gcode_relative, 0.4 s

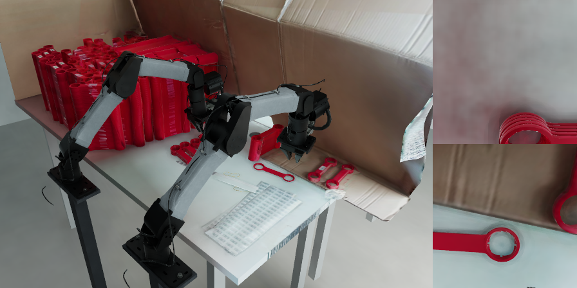R 512 -271 89, 22 13 -97, 22 -97 -8, 26. L 482 126 39, 15 0 -99, -1 -100 0, 21. Camera -376 -828 783, 59 61 -53, 71 -70 0

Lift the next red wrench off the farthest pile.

T1 G91 G1 X-7.0 Y1.9 Z6.9 A-0.2 B0.9 C-0.5 S26.2
T2 G91 G1 X0.0 Y0.0 Z-0.8 A0.0 B0.0 C0.0 S21.4
